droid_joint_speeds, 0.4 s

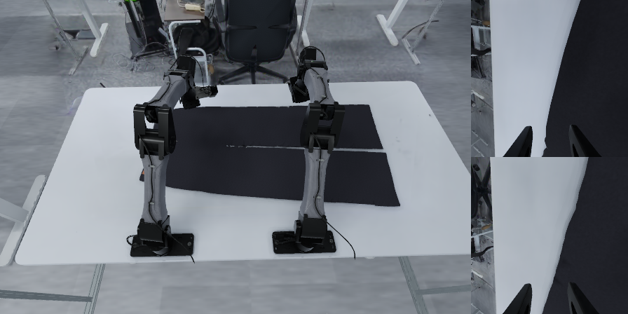R joints -5 142 135 -57 -2 73, 583 -273 81, 43 0 -90, -88 -21 -42, 37. L joints -8 136 122 -48 -4 70, 573 165 74, 47 1 -88, -86 -22 -46, 38. Camera -180 -11 834, 53 0 -85, -2 -100 -1

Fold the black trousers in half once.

[0.01, 0.17, 0.20, -0.05, 0.01, 0.25, 0.61, 0.00, 0.13, 0.12, 0.00, 0.00, 0.24, 0.61]
